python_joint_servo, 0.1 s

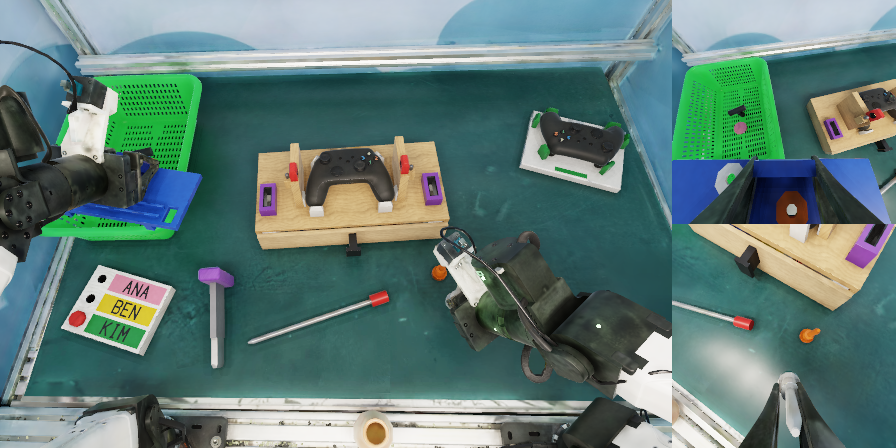R joints 40 58 33 -34 2 4, 197 -148 89, 42 30 -86, 58 -81 1, 15. L joints 9 69 65 -40 15 14, 343 317 246, 73 -14 -67, -19 -98 0, 52. Camera 2 6 708, 47 5 -88, 2 -100 -5
right.servo_j([0.698, 1.014, 0.580, -0.596, 0.038, 0.062])
right.gripper.move(0.015)
left.servo_j([0.155, 1.198, 1.130, -0.705, 0.257, 0.239])
left.gripper.move(0.052)

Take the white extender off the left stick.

right.servo_j([0.695, 1.042, 0.487, -0.413, 0.028, 0.046])
right.gripper.move(0.011)
left.gripper.move(0.046)
